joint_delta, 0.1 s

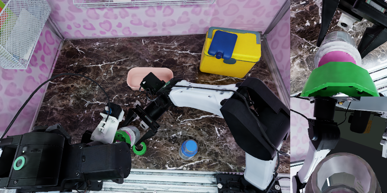R joints 47 115 74 -34 -80 96, 138 90 150, -69 70 -17, -68 -72 -15, 66. L joints -84 64 72 -82 -24 -63, 88 112 238, 41 -19 -89, -32 -95 5, 68. Camera -4 -8 699, 46 9 -88, 4 -100 -8

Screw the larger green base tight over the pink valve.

R500500500500500500458 L503501496503507356459
